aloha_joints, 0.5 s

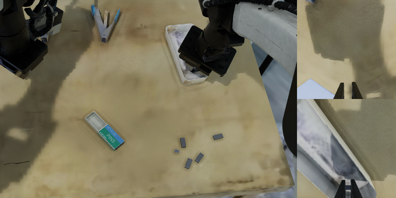R joints 10 129 101 -52 0 41, 468 -231 23, 19 4 -98, -50 -85 -13, 8. L joints -23 138 125 -76 0 15, 436 123 53, 2 -2 -100, -62 -79 0, 11. Camera -2 8 703, 49 -16 -85, -8 -99 14
[-0.403, 2.411, 2.185, -1.320, 0.008, 0.262, 0.12, 0.167, 2.243, 1.761, -0.899, -0.006, 0.709, 0.08]

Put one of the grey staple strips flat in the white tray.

[-0.403, 2.392, 2.179, -1.316, 0.006, 0.263, 0.11, 0.167, 2.163, 1.731, -0.870, -0.009, 0.710, 0.22]
